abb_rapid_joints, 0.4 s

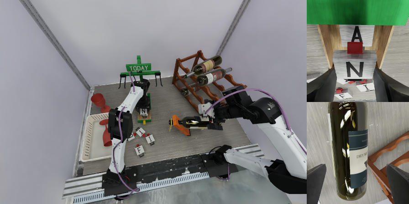R joints 20 61 80 -80 -19 -59, 186 -210 263, 32 47 -82, 95 -18 27, 87. L joints -26 131 118 -74 -1 -20, 379 115 77, 5 -1 -100, -9 -100 0, 50. Camera -27 107 824, 53 -8 -84, -17 -99 -1
T_ROB_R: MoveAbsJ [19.9,60.8,80.0,-79.8,-19.0,-58.7], vmax, fine, tool0;
T_ROB_R: g_MoveTo 87.2;
T_ROB_L: MoveAbsJ [-25.8,130.7,118.0,-74.2,-1.2,-20.0], vmax, fine, tool0;
T_ROB_L: g_MoveTo 49.6;

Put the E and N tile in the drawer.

T_ROB_R: g_MoveTo 88.0;
T_ROB_L: MoveAbsJ [-26.0,130.9,113.5,-69.3,-1.2,-20.2], vmax, fine, tool0;
T_ROB_L: g_MoveTo 38.6;
